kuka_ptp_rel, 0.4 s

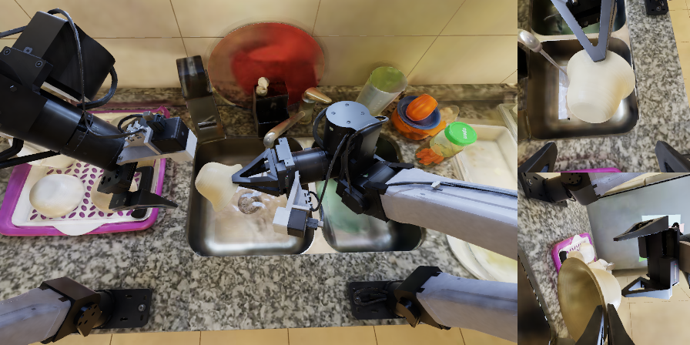R joints 34 84 37 33 -63 -93, 203 12 350, -14 98 -11, 18 13 97, 5. L joints -25 78 77 -74 35 65, 202 116 370, -6 -59 -80, -100 7 2, 91. Camera 51 -11 710, 42 -2 -91, -3 -100 1

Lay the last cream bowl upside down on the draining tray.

R: PTP_REL {A1 1.33, A2 1.74, A3 2.11, A4 -0.98, A5 -0.57, A6 -3.85}
R: GRIP(0.0)
L: PTP_REL {A1 0.02, A2 -0.11, A3 -0.08, A4 -0.05, A5 0.00, A6 0.03}
L: GRIP(92.0)
